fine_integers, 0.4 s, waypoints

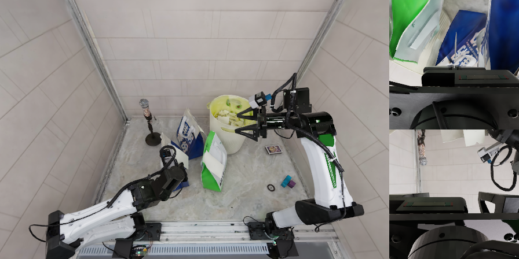R 267 -113 476, 23 92 -32, -97 24 2, 77. L 223 107 247, 83 -30 -47, 5 88 -47, 0. Camera -131 56 899, 65 -1 -76, -1 -100 1
26716,-11334,47595,-12198,15827,8986,7670,22258,10743,24687,-2267,20935,-5548,15

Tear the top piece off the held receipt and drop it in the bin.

26716,-11340,47595,-12197,15828,8995,7536,21973,9827,32568,1983,20160,-7466,0
